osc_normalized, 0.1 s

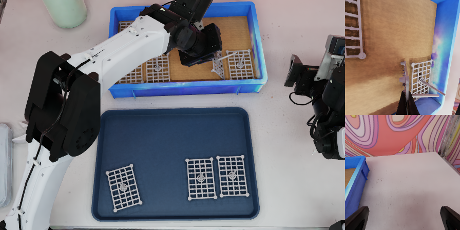R 418 -313 103, 95 -11 -30, -12 -99 -3, 96. L 458 -77 77, 29 -51 -81, 4 -84 54, 3. Camera -2 1 725, 41 3 -91, 1 -100 -3

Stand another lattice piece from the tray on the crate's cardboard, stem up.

[0.000, 0.000, 0.000, 0.000, 0.000, 0.000, -1.00, -0.004, 0.006, -0.004, 0.007, 0.008, 0.001, 0.62]
